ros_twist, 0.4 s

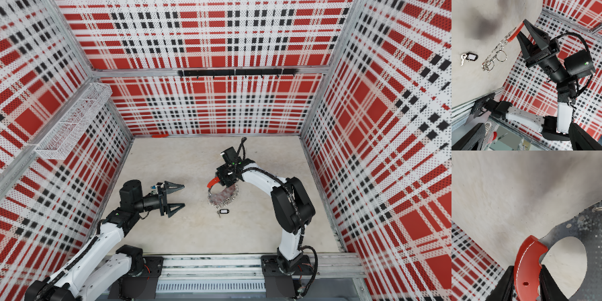R 353 -26 106, 26 51 -82, -70 -49 -52, 28. L 216 118 204, 34 -91 -25, 47 -7 88, 87. Camera -121 -71 894, 64 1 -77, 0 -100 -2

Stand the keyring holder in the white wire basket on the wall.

right_twist: {linear: {x: -0.027, y: 0.016, z: 0.032}, angular: {x: 0.26, y: -0.16, z: 0.10}}
right_gripper: {position: 0.009}
left_twist: {linear: {x: 0.000, y: 0.000, z: 0.000}, angular: {x: 0.00, y: 0.00, z: 0.00}}
left_gripper: {position: 0.089}
